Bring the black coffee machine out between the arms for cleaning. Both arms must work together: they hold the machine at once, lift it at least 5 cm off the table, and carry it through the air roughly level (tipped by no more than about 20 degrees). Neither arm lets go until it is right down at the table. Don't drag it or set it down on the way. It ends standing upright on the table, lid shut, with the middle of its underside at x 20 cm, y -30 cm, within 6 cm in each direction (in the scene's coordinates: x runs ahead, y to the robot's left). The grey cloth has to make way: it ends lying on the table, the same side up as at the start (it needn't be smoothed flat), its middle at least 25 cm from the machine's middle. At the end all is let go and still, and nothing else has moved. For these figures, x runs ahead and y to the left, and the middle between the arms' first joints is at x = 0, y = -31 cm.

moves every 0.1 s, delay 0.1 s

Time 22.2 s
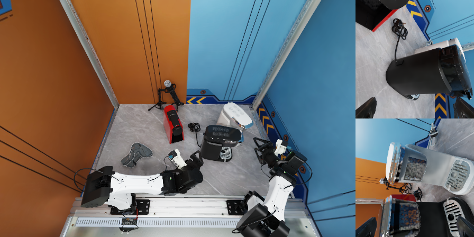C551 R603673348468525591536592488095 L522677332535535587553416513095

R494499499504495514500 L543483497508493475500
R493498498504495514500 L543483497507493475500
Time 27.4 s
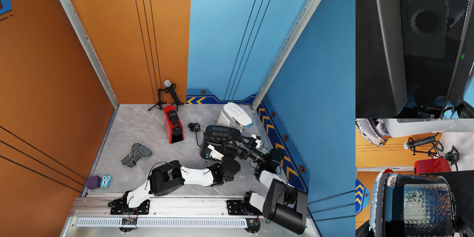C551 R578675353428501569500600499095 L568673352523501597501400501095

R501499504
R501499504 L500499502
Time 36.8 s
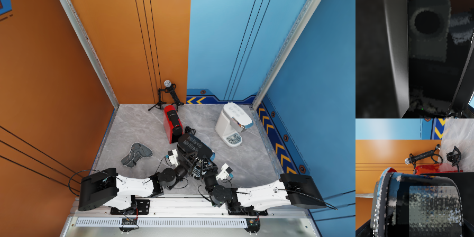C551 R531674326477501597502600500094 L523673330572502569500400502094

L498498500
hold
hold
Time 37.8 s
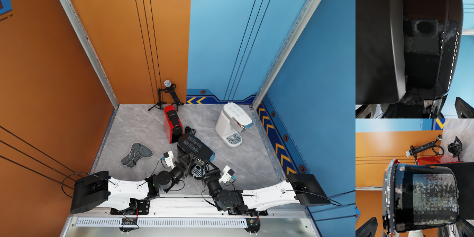C551 R531673320467500594500600500094 L517672327570500571499400501094

R505504484501495497500 L494505485499503502500
R505505490501497497500 L497507488499503503500
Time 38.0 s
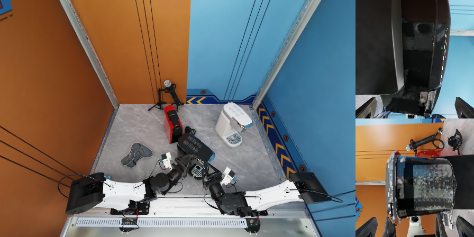C551 R531673316462500592499600500094 L515671326570499572498400501094

R505503492501498497500 L498507489499503503500
R504503493501499497500 L499507490499503503500
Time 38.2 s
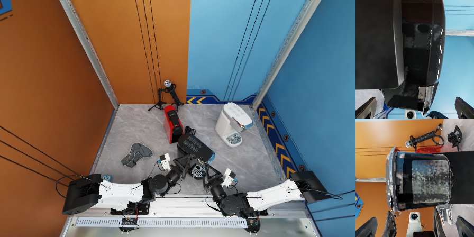C551 R532673315459500591499600500094 L513671324570499572498400500094

R504503492501498497500 L499507489498504503500
R504503492501498497500 L499506489498504502500
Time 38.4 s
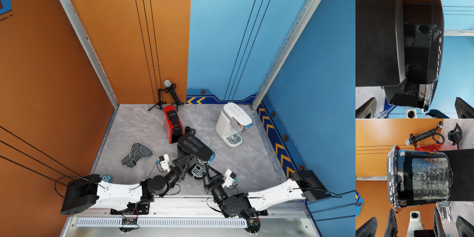C551 R532673313457500590499600500094 L512671324569499572499400500094

R505503492501498497500 L499507488499504502500
R504503494501500497500 L501508490499504502500
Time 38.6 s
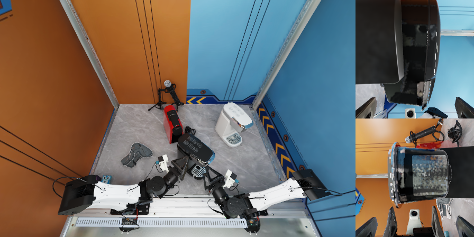C551 R532673312455500589499600499094 L511670323569499572498400500094

R504504497501501496500 L503508492498504503500
R504504500501502497500 L504506494499503502500
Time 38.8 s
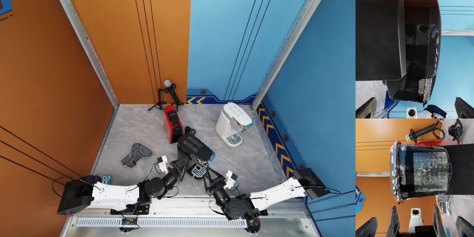C551 R532673311454500589499600499094 L510671322569500572499400500094

R503503501501502498500 L505505494499504502500
R502503500 L506505494499504501500
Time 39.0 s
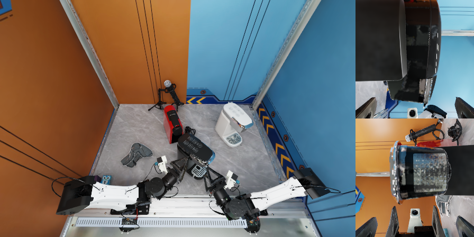C551 R533673311454500589500600500094 L510671322569500572499400500094

R502502500 L506505494499504501500
R502501500 L506505494499504501500
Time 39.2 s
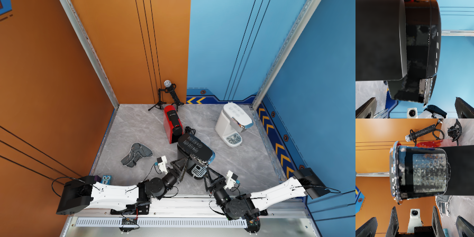C551 R533673311454500589499600500094 L510671322569500572499400500094

R502501500 L507504494499504501500
R502501500 L507504494499504501500
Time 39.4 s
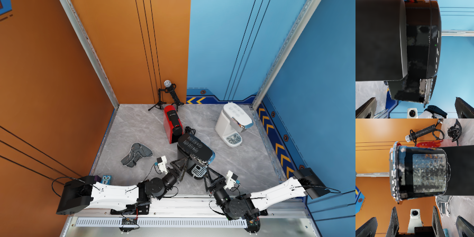C551 R533673311454500589499600500094 L510671322569500572500400500094

R502501500 L507504494499505501500
R502501500 L507504494499505501500
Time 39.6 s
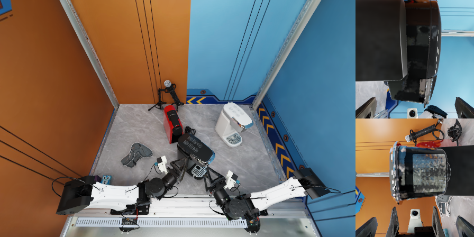C551 R533673311454500589499600500094 L510671322569500573500400500094

R502502500 L507504494499505501500
L507504494499504501500
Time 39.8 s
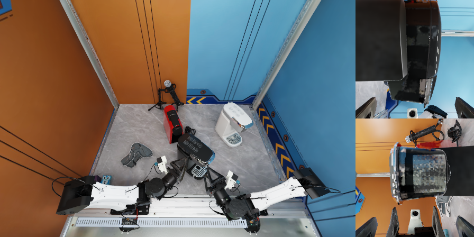C551 R533673311455500589500600500094 L510671322569500573500400500094

L507504494499504501500
L507504494499504501500
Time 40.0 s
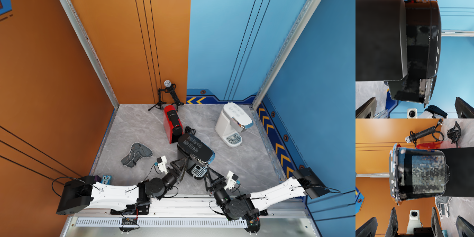C551 R533673311455500589500600500094 L510671322569500573500400500094

L507504494499505501500
L507504495499505501500
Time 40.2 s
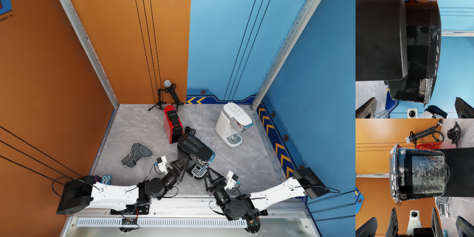C551 R533673311455500590500600500094 L510671322569500573500400500094

L507504494499505501500
L507504495499504501500
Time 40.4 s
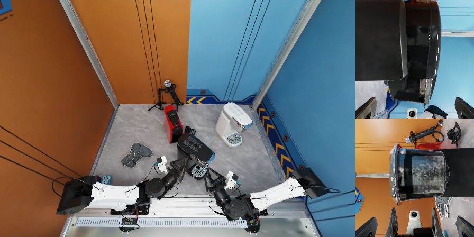C551 R533673311455500590500600500094 L510671322569500573500400500094

L507504495499504501500
L507504495499504501500
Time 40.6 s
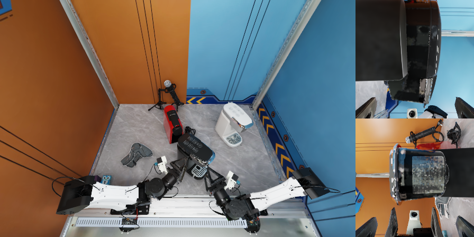C551 R533673311455500590500600500094 L510671322569500573500400500094

L507504494499505501500
L507504494499505501500
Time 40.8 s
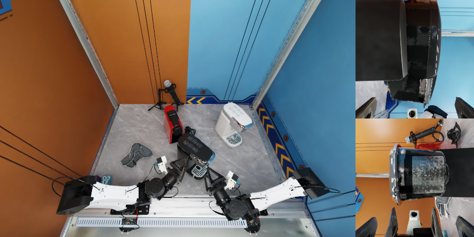C551 R533673311455500590500600500094 L510671322569500573500400500094

L507504494499505501500
L507504495499505501500
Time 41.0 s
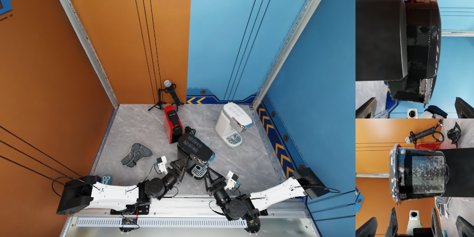C551 R533673311455500590500600500094 L510671322569500573500400500094

L507504495499504501500
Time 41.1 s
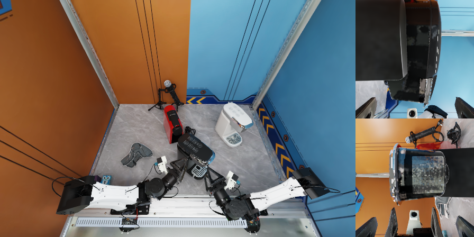C551 R533673311455500590500600500094 L510671322569500572500400500094

done
